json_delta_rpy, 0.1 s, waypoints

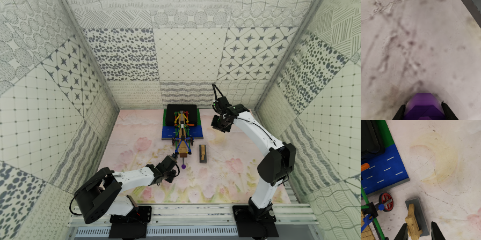R 403 -161 203, 36 4 -93, -34 -92 -18, 25. L 211 119 17, 38 -22 -90, -49 -87 1, 38. Camera -99 53 877, 64 0 -77, -1 -100 -1

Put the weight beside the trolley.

{"right": {"position": {"x": -0.2, "y": 0.5, "z": 0.4}, "rotation": {"roll": 0.1, "pitch": 0.3, "yaw": 0.1}}, "left": {"position": {"x": -2.7, "y": 2.3, "z": -3.5}, "rotation": {"roll": 0.9, "pitch": 0.7, "yaw": -0.3}, "grip": 0.56}}
